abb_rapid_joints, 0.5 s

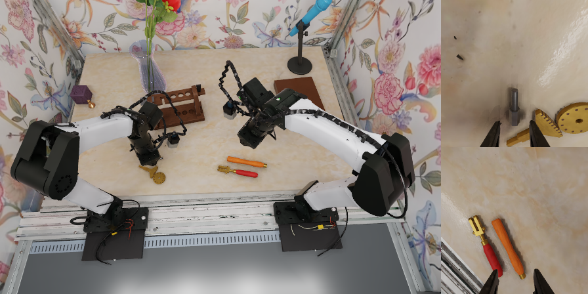R joints 37 74 58 -56 -5 -12, 208 -122 141, 20 25 -95, 78 -63 0, 33. L joints -27 88 46 -49 0 39, 203 206 25, 0 1 -100, -91 -42 -1, 31. Camera -191 -34 829, 47 -1 -88, -4 -100 -1
T_ROB_R: MoveAbsJ [37.2,73.8,57.8,-55.9,-4.8,-12.3], vmax, fine, tool0;
T_ROB_R: g_MoveTo 33.1;
T_ROB_L: MoveAbsJ [-26.6,87.8,45.5,-49.0,-0.5,38.9], vmax, fine, tool0;
T_ROB_L: g_MoveTo 30.8;

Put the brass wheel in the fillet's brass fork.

T_ROB_R: g_MoveTo 33.6;
T_ROB_L: MoveAbsJ [-26.6,89.0,43.9,-45.5,0.5,38.5], vmax, fine, tool0;
T_ROB_L: g_MoveTo 31.0;
